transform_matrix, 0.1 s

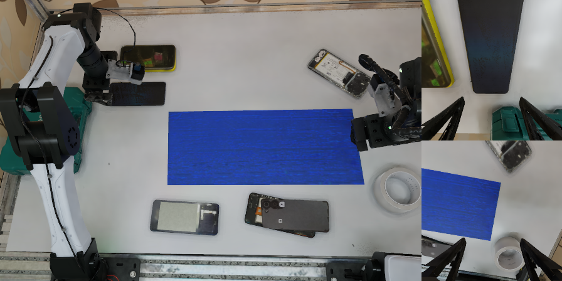R 300 -314 119, 24 4 -97, 18 -98 0, 92. L 467 330 44, 0 1 -100, -100 -1 0, 93. Camera -1 -5 847, 36 7 -93, 2 -100 -6
right matrix: 0.953 0.181 0.243 0.300 0.176 -0.983 0.043 -0.314 0.246 0.002 -0.969 0.119; gripper: 0.092
left matrix: 0.014 -1.000 0.001 0.467 -1.000 -0.014 0.006 0.330 -0.006 -0.001 -1.000 0.044; gripper: 0.093

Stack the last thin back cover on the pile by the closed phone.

right matrix: 0.953 0.181 0.243 0.300 0.176 -0.983 0.043 -0.314 0.247 0.002 -0.969 0.120; gripper: 0.093
left matrix: 0.032 -0.999 0.011 0.438 -0.999 -0.032 -0.036 0.274 0.037 -0.010 -0.999 0.072
